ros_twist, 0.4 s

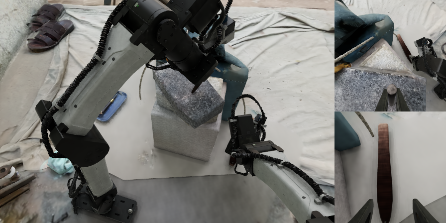R 284 -160 81, 56 -15 -82, -24 -97 1, 55. L 289 15 372, 45 -35 -82, -61 -79 1, 12. Camera -116 -17 782, 54 17 -82, 29 -96 -1

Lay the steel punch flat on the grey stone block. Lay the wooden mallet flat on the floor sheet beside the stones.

right_twist: {linear: {x: -0.001, y: -0.001, z: -0.002}, angular: {x: 0.00, y: 0.00, z: 0.00}}
right_gripper: {position: 0.056}
left_twist: {linear: {x: 0.005, y: -0.003, z: -0.018}, angular: {x: 0.04, y: 0.05, z: 0.00}}
left_gripper: {position: 0.008}
